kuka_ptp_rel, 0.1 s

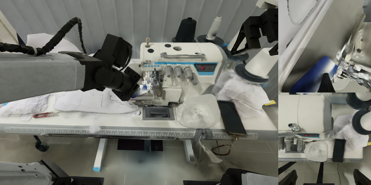R joints -12 77 99 -84 -6 -11, 274 -269 307, 47 1 -88, 1 -100 -1, 93. L joints -29 81 52 -21 7 -75, 317 25 125, 49 -43 -76, 50 -57 65, 0. Camera -9 4 468, 66 3 -75, 3 -100 -2

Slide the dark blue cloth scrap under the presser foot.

L: PTP_REL {A1 0.00, A2 -0.08, A3 -0.04, A4 -0.01, A5 -0.07, A6 0.01}
